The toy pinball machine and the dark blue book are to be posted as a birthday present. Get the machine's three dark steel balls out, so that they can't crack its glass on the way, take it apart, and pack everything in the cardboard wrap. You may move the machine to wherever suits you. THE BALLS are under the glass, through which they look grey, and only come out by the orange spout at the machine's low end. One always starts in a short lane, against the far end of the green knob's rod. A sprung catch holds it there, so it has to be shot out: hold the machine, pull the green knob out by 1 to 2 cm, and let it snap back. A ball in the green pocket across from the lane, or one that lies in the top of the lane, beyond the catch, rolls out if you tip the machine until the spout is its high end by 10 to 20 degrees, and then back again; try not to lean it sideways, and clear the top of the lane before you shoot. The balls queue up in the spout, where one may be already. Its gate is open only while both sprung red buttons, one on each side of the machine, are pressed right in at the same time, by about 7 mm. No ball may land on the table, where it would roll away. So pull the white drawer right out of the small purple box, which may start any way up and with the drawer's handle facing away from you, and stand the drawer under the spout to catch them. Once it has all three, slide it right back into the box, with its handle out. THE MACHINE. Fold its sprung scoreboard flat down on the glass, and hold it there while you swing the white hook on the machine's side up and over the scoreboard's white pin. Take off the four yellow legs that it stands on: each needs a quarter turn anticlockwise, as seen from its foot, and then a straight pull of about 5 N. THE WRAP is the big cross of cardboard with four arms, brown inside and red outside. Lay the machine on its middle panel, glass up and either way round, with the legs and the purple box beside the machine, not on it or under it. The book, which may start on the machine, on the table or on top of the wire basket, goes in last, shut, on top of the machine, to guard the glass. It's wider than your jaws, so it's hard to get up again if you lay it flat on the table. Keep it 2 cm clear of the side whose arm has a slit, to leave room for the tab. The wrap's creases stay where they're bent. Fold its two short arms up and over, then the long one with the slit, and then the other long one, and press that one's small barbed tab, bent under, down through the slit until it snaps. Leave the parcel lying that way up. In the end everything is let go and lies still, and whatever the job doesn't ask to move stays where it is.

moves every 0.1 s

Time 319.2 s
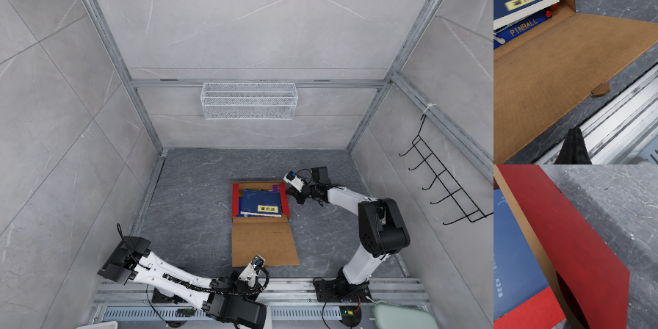C551 R545706377434565538551502586000 L506699289544568558579501439000

R503512493497501496500
R503512493497501496500
R504512492497501496500
R510505488496501496500 L499501493499499501500
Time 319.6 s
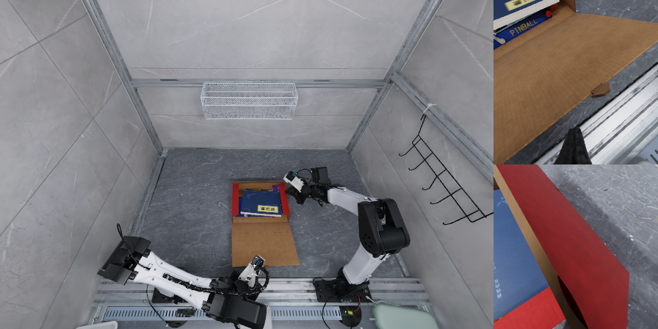C551 R545706378434565539551501586000 L506699289543568559580501439000

R517498484496501496500 L498502486498497502500
R524489480496501496500 L498503480497496502500
R527480477496500497500 L500500476496495500500
R524465482 L499498484497495498500
